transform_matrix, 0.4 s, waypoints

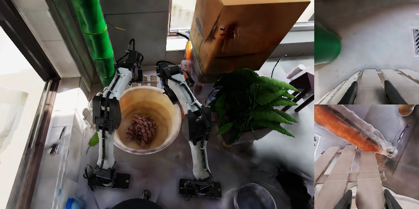R 407 -83 165, 18 -28 -94, -85 -53 0, 45. L 530 166 159, 49 6 -87, 13 -99 0, 38. Camera -149 -14 961, 54 4 -84, 9 -100 1
right matrix: 0.504 -0.845 0.178 0.407 -0.796 -0.535 -0.285 -0.083 0.336 0.002 -0.942 0.165; gripper: 0.045
left matrix: 0.861 0.129 0.492 0.530 0.111 -0.992 0.064 0.166 0.496 -0.001 -0.868 0.159; gripper: 0.038

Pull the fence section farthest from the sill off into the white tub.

right matrix: 0.516 -0.840 0.166 0.407 -0.788 -0.542 -0.292 -0.079 0.335 0.020 -0.942 0.160; gripper: 0.025
left matrix: 0.861 0.129 0.492 0.530 0.111 -0.992 0.066 0.166 0.497 -0.002 -0.868 0.159; gripper: 0.025
